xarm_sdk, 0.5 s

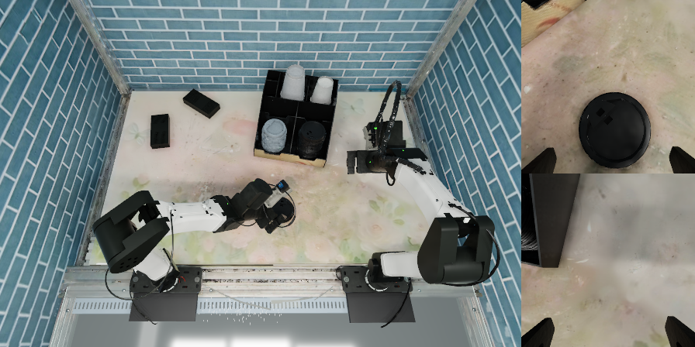R 334 -289 122, 48 2 -87, 5 -100 0, 94. L 211 -10 59, 37 -57 -73, -83 -55 0, 94. Camera -139 46 936, 47 -1 -88, 0 -100 1
right.set_servo_cartesian([334.2, -289.5, 122.3, -179.8, -29.0, 2.5])
right.set_gripper_position(847)
left.set_servo_cartesian([210.6, -10.0, 59.4, 179.8, -42.9, -56.5])
left.set_gripper_position(846)

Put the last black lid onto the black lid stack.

right.set_servo_cartesian([334.3, -289.6, 122.2, -179.8, -29.0, 2.4])
right.set_gripper_position(850)
left.set_servo_cartesian([202.9, -6.1, 59.2, 180.0, -43.5, -56.6])
left.set_gripper_position(850)
